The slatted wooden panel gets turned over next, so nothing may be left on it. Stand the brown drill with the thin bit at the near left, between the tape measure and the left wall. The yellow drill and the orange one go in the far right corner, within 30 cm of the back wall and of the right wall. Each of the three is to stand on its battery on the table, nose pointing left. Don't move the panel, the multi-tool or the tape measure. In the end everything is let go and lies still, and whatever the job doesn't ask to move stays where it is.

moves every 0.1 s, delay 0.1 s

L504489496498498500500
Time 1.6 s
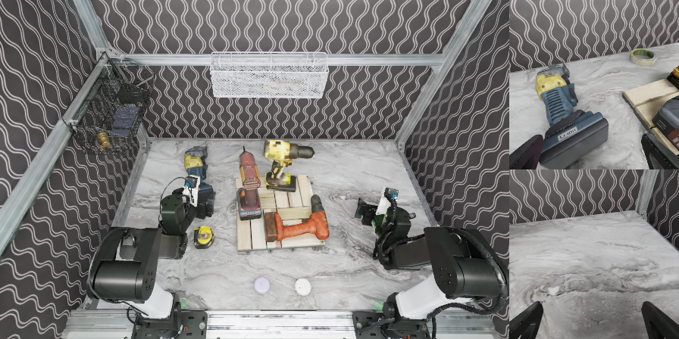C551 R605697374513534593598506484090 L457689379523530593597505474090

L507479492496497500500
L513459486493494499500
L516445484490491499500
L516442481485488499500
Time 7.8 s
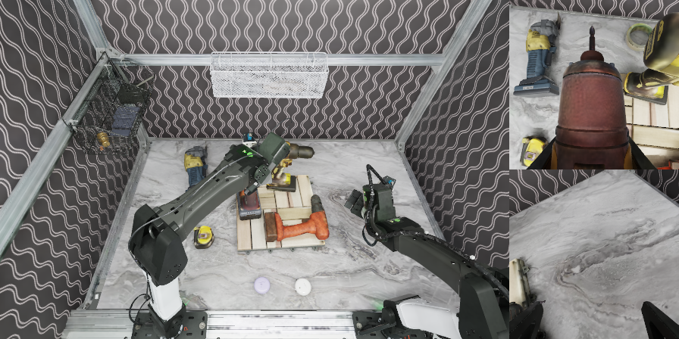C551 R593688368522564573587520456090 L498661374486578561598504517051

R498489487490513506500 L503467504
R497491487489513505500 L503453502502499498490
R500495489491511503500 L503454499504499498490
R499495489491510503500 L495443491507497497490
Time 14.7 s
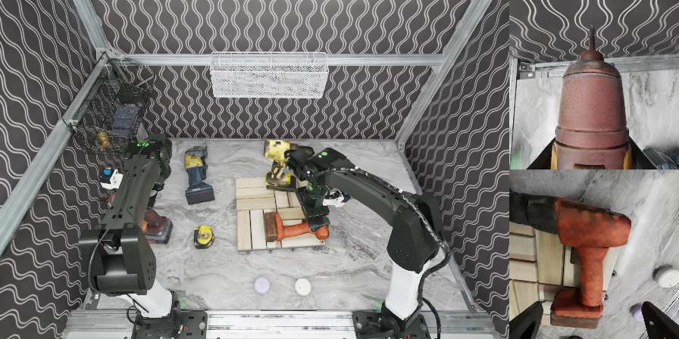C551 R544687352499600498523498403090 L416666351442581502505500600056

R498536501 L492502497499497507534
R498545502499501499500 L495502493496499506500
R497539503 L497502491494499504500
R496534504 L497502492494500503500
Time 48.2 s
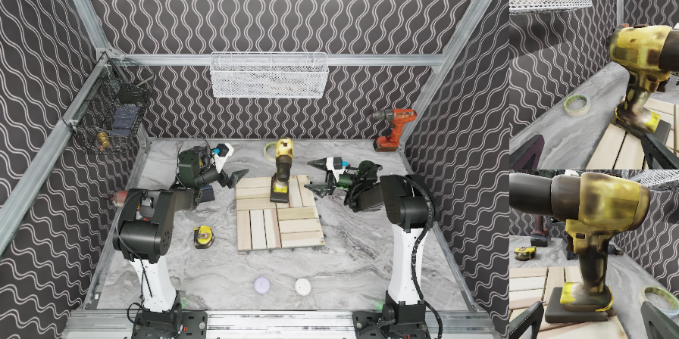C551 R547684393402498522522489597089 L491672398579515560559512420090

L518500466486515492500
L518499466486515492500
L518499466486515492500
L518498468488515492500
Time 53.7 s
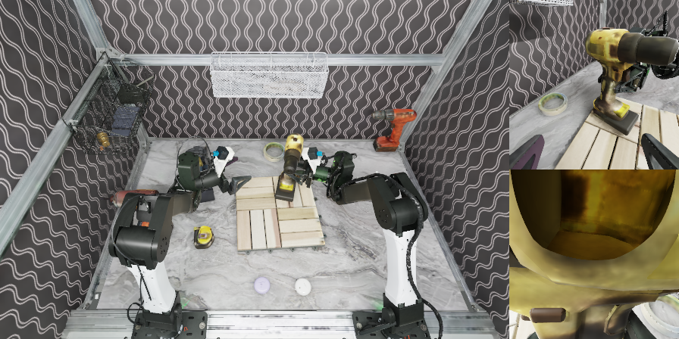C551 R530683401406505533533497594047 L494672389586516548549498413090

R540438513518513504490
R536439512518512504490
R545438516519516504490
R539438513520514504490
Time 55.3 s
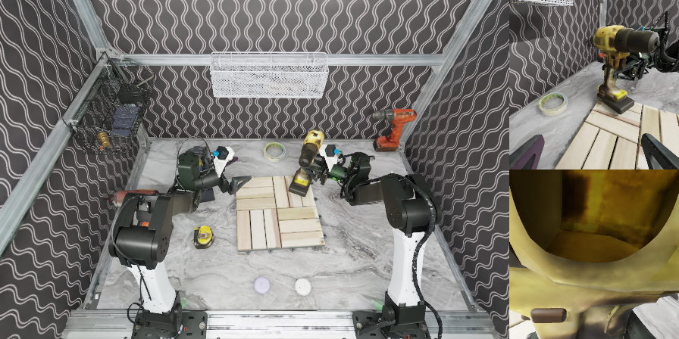C551 R547683407414506550550497587047 L494672389586516548549498413090

R536435509522513502490
R533435509521512502490
R529435508521510502490
R541434511522515502490
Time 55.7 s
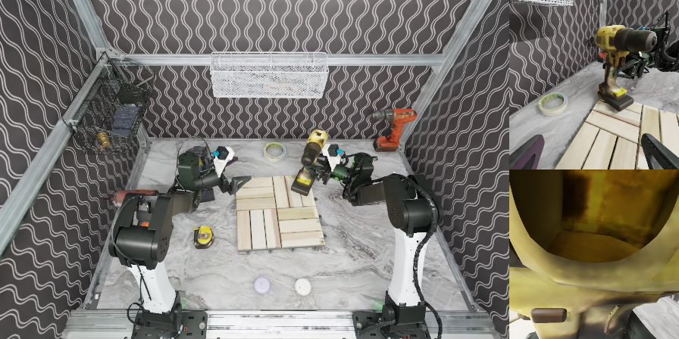C551 R549683408415506553553497585047 L494672389586516548549498413090

R541434511522514502490
R536435510522513501490
R528435508522510501490
R529433506523511501490
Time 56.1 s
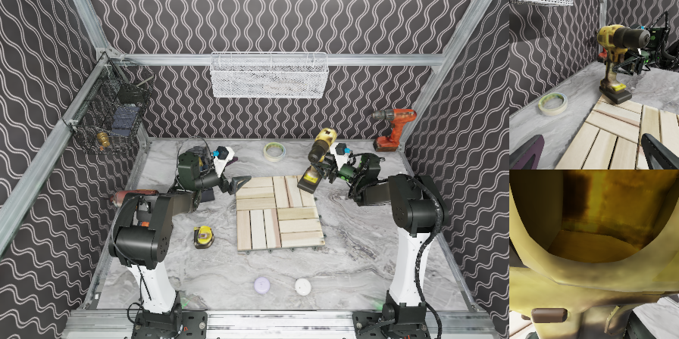C551 R560684412423508563563499578047 L494672389586516548549498413090

R518430501525506500490
R511429498527504499490
R505427496527501498490
R501426494528500498490
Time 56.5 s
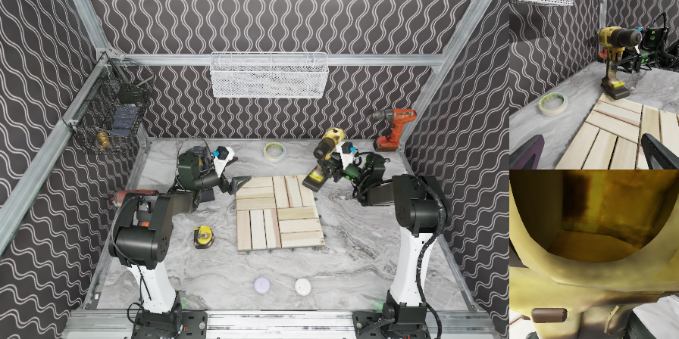C551 R564685414427509568568502573047 L494672389586516548549498413090

R500426494529499498490
R500426494529499498490
R499427494528499498490
R499427494528498498490
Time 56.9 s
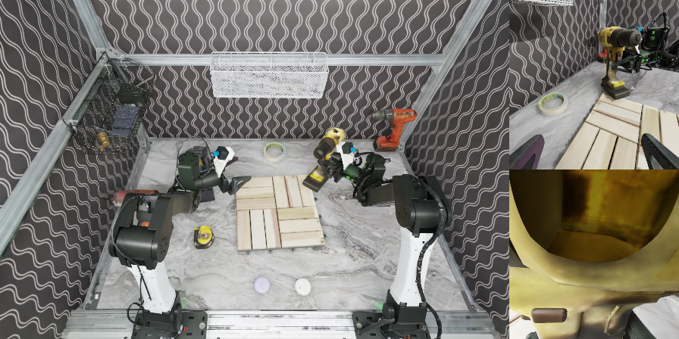C551 R564685414428510568569501573047 L494672389586516548549498413090

R498428494527498500490
R510429498526502500490
R522431502526506501490
R522438503524506501490
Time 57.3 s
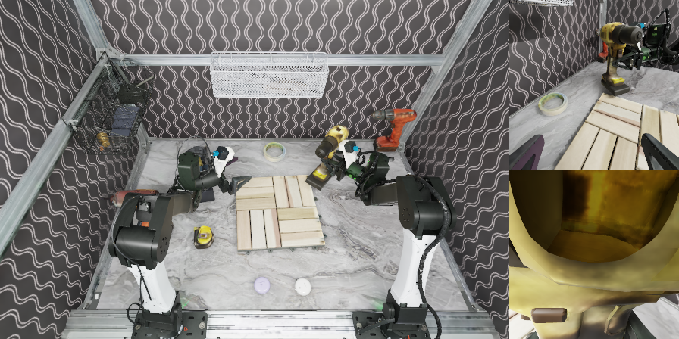C551 R567681415430509571571495570047 L494672389586516548549498413090

R532449506522510501490
R536456508521512501490
R539457509521514500490
R529456507521511500490
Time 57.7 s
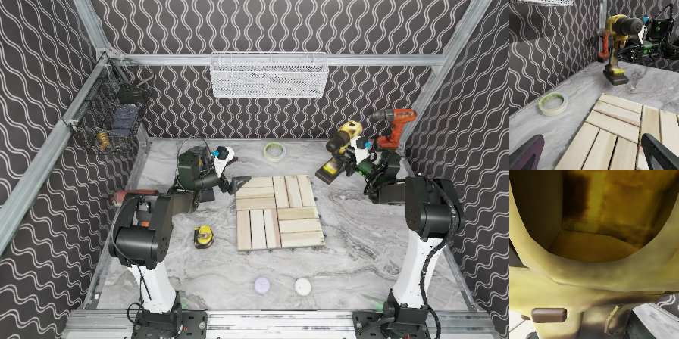C551 R578678417438507578578493562047 L494672389586516548549498413090

R530455507522512499490
R532454507522512499490
R537454508522514499490
R529454506522511499490
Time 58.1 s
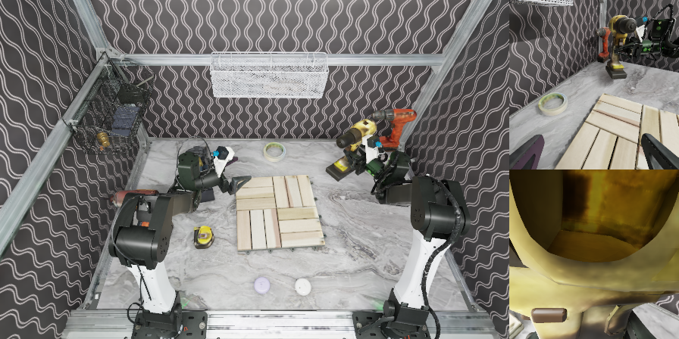C551 R590678420450507586586492550047 L494672389586516548549498413090

R533453507523512498490
R536453508523513498490
R540453509524514497490
R531453509524511497490
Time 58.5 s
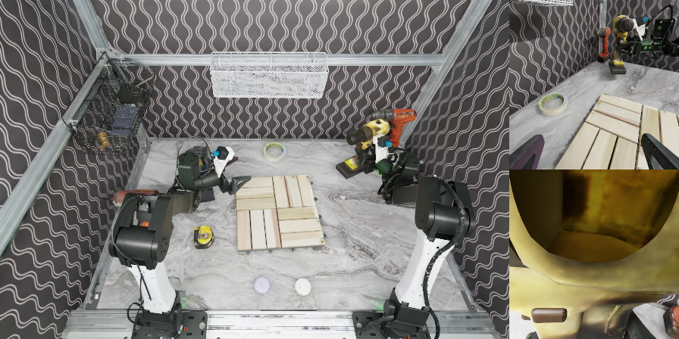C551 R602678422463508592592491538047 L494672389586516548549498413090

R533452510524512497490
R536452512524513496490
R540452514525515496490
R533451514525512495490
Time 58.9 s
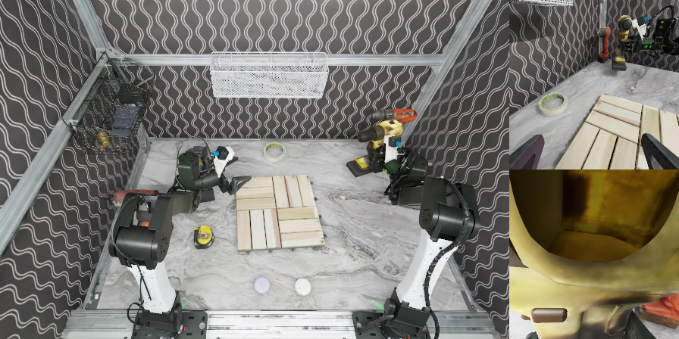C551 R613678422476508597596490525047 L494672389586516548549498413090

R537451515525513495490
R540449515525514495490
R544447516526515494490
R535447514525513494490
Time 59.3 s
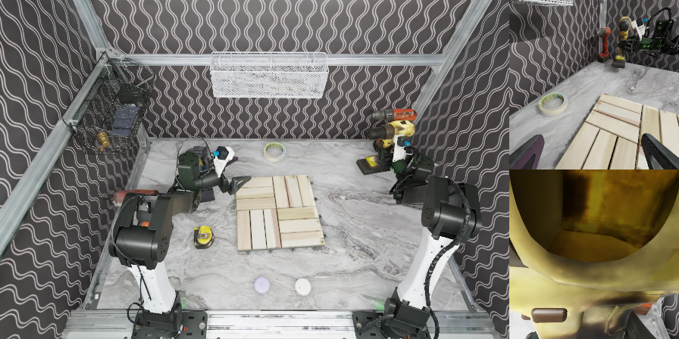C551 R625680425489508599599489511047 L494672389586516548549498413090

R537448514525513494490
R540450513525514494490
R535450514525512494490
R528456512525510493490
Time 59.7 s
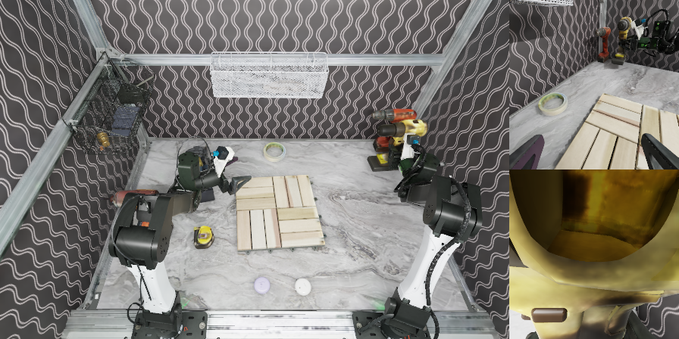C551 R637680427503507600599487497047 L494672389586516548549498413090

R521462509525508493490
R512466508525505493490
R504468507526502492490
R500461507528500491490
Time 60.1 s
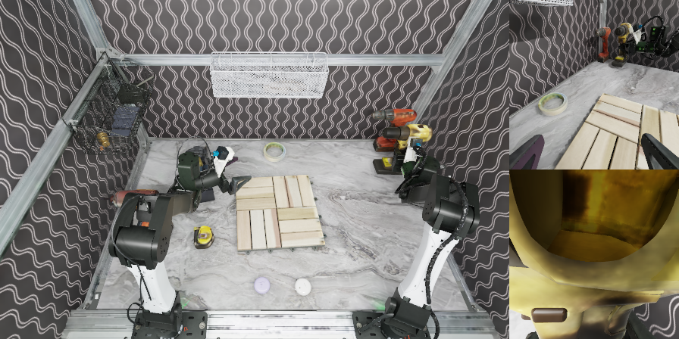C551 R644690428513511599599487489047 L494672389586516548549498413090

R498456507529499491490
R498460506527499492490
R498465505526499493490
R497472505523499494490
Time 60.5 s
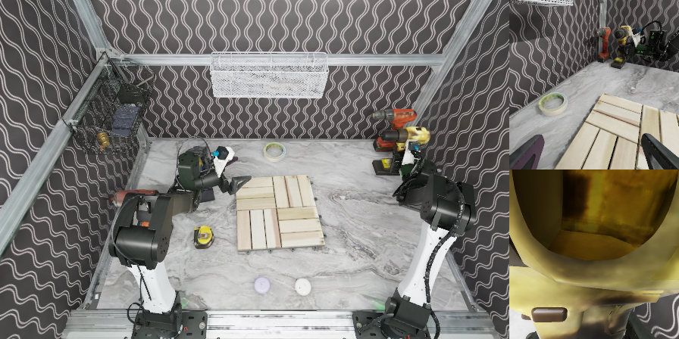C551 R644690428513506599598486488047 L494672389586516548549498413090

R498478505521499495490
R498487505516499496490
R498493505512499497490
R498498506509500498490
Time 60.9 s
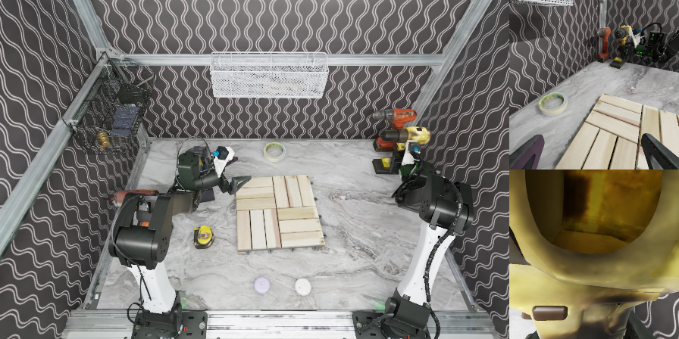C551 R644690429513502599598486488047 L494672389586516548549498413090

R498500506508500499490
R498504506507500499490
R498507506505500500490
R498510507504500500490
R499512507503500501490
R499515507502500501490
R498518507501500502490
R498518506
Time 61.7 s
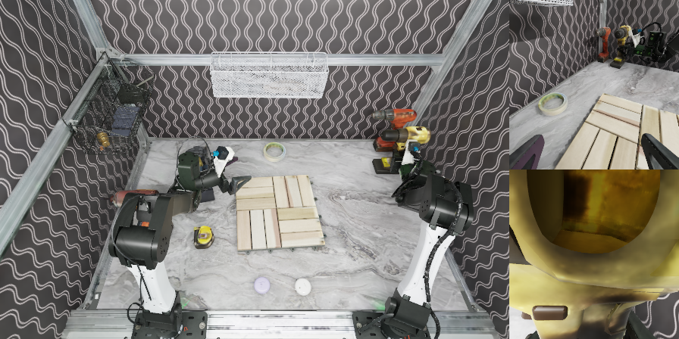C551 R645690429513503599598486488047 L494672389586516548549498413090

R498517506
R498517506
R498517506
R498517505
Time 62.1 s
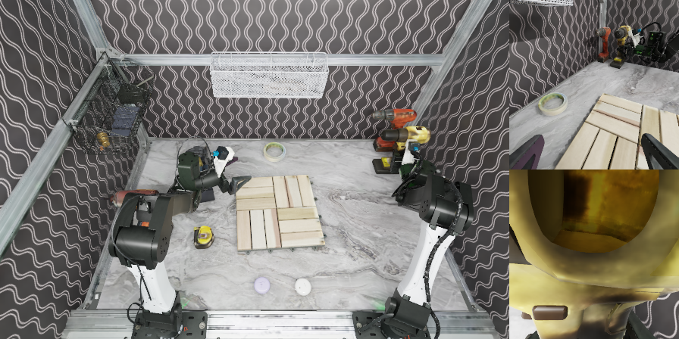C551 R645690430513503599598486488047 L494672389586516548549498413090

R498517505
R499517504
R500517502
R499517500
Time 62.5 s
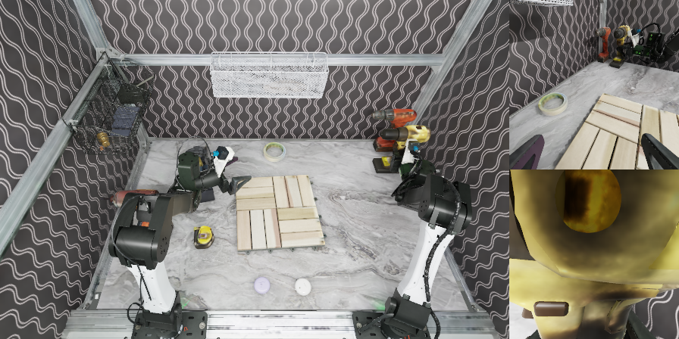C551 R645690431513501599598485487047 L494672389586516548549498413090

R499516499
R499516499497500502490
R499516499496500503490
R499516499495500503490
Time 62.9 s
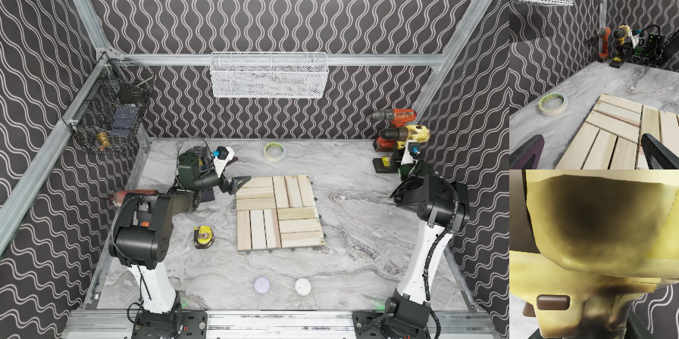C551 R645689431513497599598485487047 L494672389586516548549498413090

R499516499495500503490
R499516499495500503490
R499516499495500503490
R499515499495500502490
R499515499495500502490
R499515499495500502490
R499514499495500502490
R499514499495500502490
R499514499495500502490
R499514499496500502490
R499514499496499502490
R499513499496499502490
R499513499496499502490
R499513499496499502490
R499513499496499502490
R499512499496499502490
R499512499496499502490
R499512499496500502490
R499512499496500502490
R499512499496500502490
R499512499496500502490
R499511499496500502490
R499511499496499502490
R499511499496500502490
R499511499496500502490
R499511499496500502490
R499511499496500502490
R499511499496500502540
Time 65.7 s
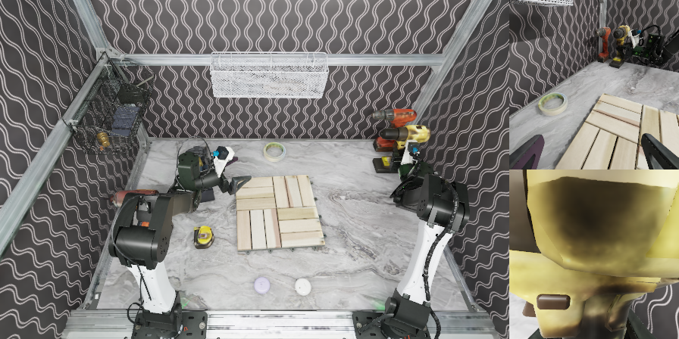C551 R645689431513497599598485486047 L494672389586516548549498413090

R499511499496500502540
R499509499497500501538
R501482503506500494506
R502460505512500490500
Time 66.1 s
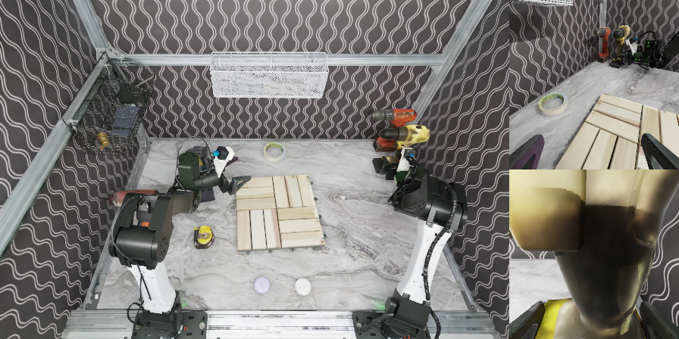C551 R644703429513513598599494488089 L494672389586516548549498413090

R502458505513500490500
R502459505512500490500
R502460505512500492500
R502466504510500494500
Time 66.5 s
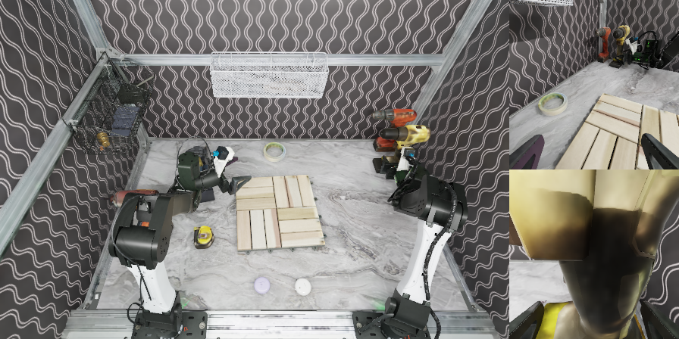C551 R644701430513510599599491488089 L494672389586516548549498413090

R501473502508500496500
R499480491505500497500
R498485480503500499500
R496491466500500500500
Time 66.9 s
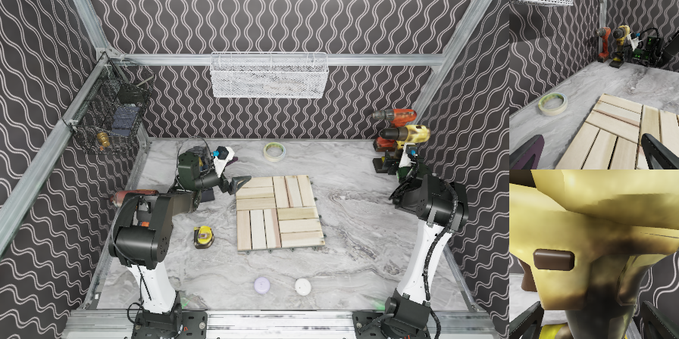C551 R644693430513501599598487487089 L494672389586516548549498413090

R495498457497500501500
R497502460496500501500
R500498461494500501500
R500496463492500501500
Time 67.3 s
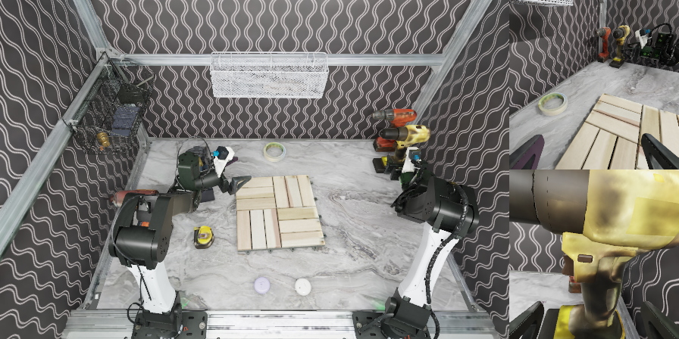C551 R642688419513501599598486488089 L494672389586516548549498413090

R499497465490500502500
R499504473490500503500
R498509469485500504500
R497513462479500505500
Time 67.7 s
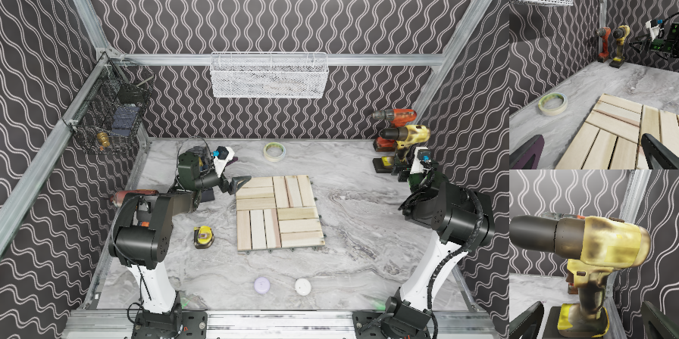C551 R641678410513500599598483487089 L494672389586516548549498413090

R498517468480500505500
R500520481485500505500
R500536491486500506500
R501548494485500507500
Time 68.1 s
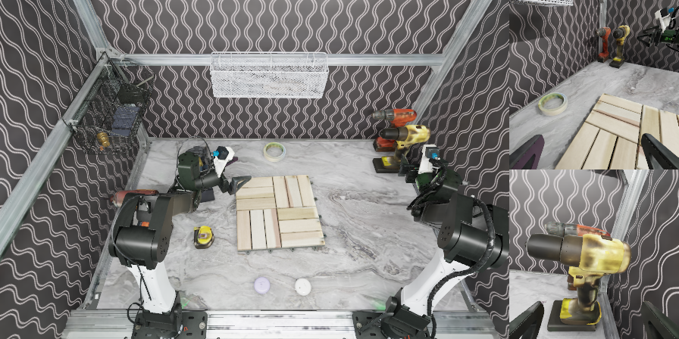C551 R640670403513505599597480488089 L494672389586516548549498413090

R501543494487500507500
R501540494489500507500
R501535495490500506500
R501527497493500504500
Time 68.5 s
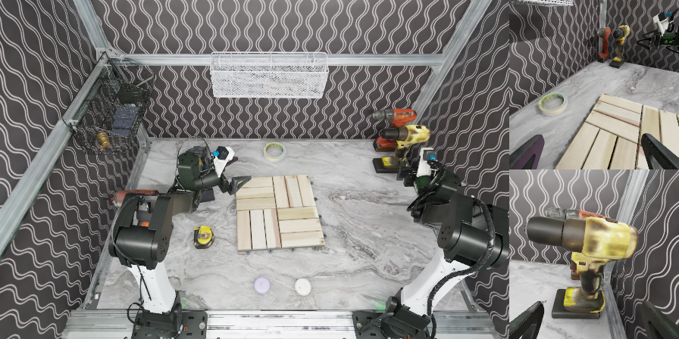C551 R640676402513513598598482489089 L494672389586516548549498413090

R501513499496500502500
R500503500
hold
R500497500
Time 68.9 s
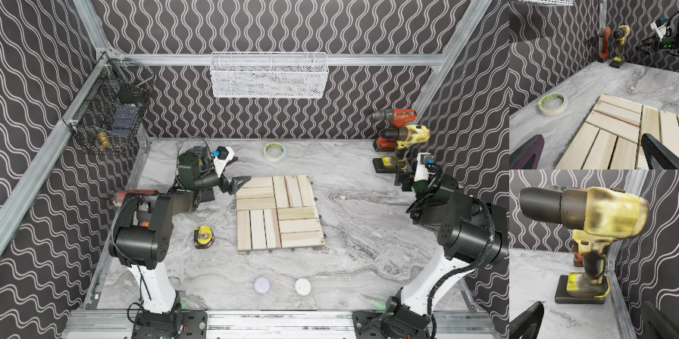C551 R640682401513519597598485490089 L494672389586516548549498413090

R500497500
R500497500
R500497500
R500497500
R500497500
R500497500
R500497500
R500497500
R500497500
R500497500
R500497500
R500498500
R500498500
R500498500
R500498500
hold
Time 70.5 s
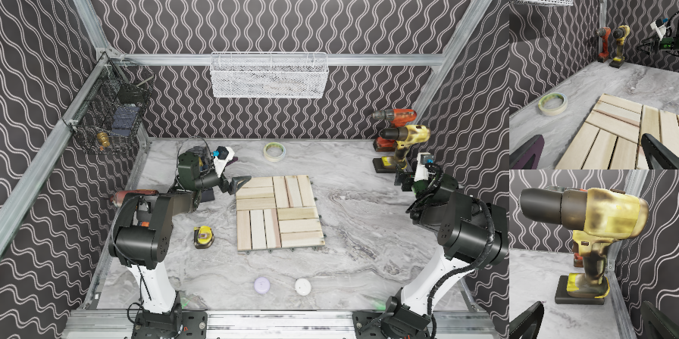C551 R640682401513518598598485490089 L494672389586516548549498413090

hold
